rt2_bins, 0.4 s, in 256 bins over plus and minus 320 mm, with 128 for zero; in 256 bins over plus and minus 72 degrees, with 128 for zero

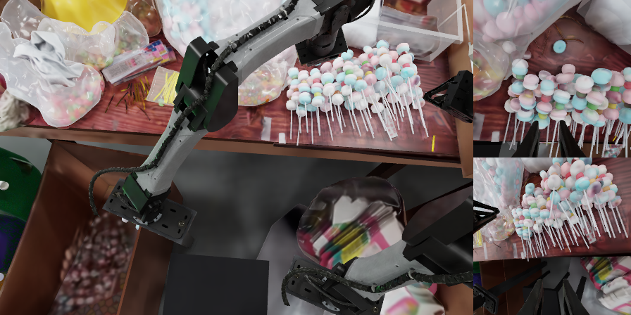R 391 -244 241, 34 46 -82, 16 -89 -43, 22. L 462 -5 150, 31 -5 -95, 55 -80 23, 21. Camera -65 -25 814, 32 14 -94, 40 -92 0

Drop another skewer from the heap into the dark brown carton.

0 128 128 128 128 128 128 195 117 101 122 128 128 113 196
